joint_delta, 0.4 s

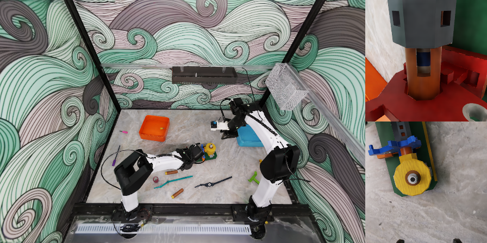R joints 13 106 103 -78 -17 -76, 355 -172 198, 10 32 -94, 99 -2 10, 41. L joints -54 104 62 -29 -38 31, 301 58 69, 67 14 -73, -72 -14 -68, 26. Camera -135 54 887, 65 0 -76, 1 -100 1

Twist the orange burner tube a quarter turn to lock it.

R500500500500500500501 L566534623341667523493
